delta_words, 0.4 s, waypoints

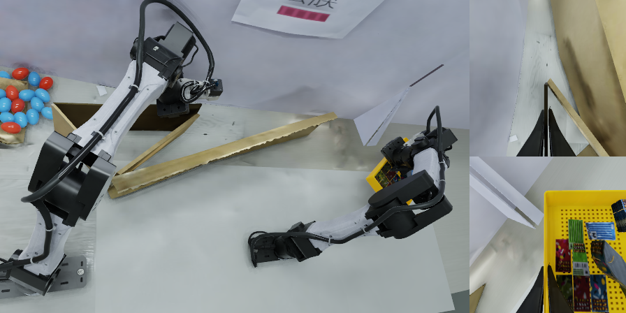R 853 778 355, 37 87 33, 66 0 -75, 3. L 157 737 375, 48 87 7, 15 -1 -99, 4. Camera 917, 36 88 32, 93 -38 0

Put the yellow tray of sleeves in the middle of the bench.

R right 2 up 21 away 2 tipaway 2 ccw 1 tipright 2 close 3 L right 7 down 16 near 14 tipnear 5 cw 1 tipright 2 close 4
